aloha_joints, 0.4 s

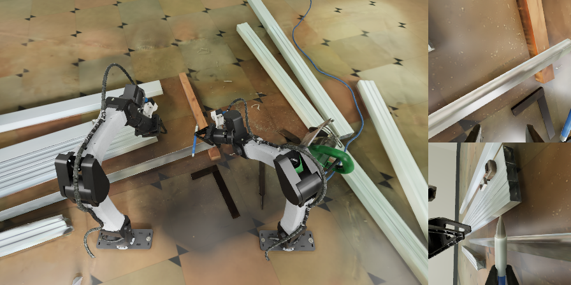R joints 31 104 62 15 -36 60, 370 38 158, 31 88 -37, 10 -41 -91, 9. L joints -8 98 89 -63 22 -13, 365 183 177, 22 -42 -88, -2 -91 42, 39. Camera -156 -33 932, 53 1 -85, 1 -100 0
[-0.141, 1.718, 1.553, -1.105, 0.391, -0.230, 0.42, 0.540, 1.812, 1.081, 0.256, -0.632, 1.045, 0.10]

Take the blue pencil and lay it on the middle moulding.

[-0.384, 1.698, 1.558, -1.037, 0.522, -0.370, 0.41, 0.540, 1.812, 1.081, 0.256, -0.632, 1.045, 0.00]
